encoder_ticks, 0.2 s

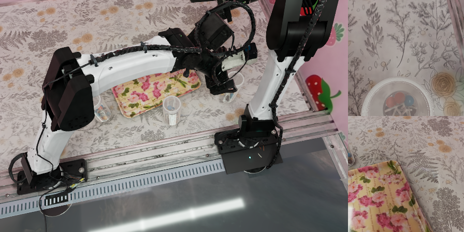R joints -9 109 89 -84 -69 -103, 347 -204 219, 8 93 -35, 100 -9 -1, 95. L joints -69 131 115 -34 19 19, 158 -269 135, -9 -69 -72, -99 11 1, 77. Camera -146 -33 710, 35 -8 -93, -20 -98 1
1941,3283,3063,1095,1264,875,95,1258,3541,3354,1665,2263,2269,77

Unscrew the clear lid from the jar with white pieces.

1941,3283,3063,1095,1264,875,95,1253,3566,3376,1680,2243,2251,76
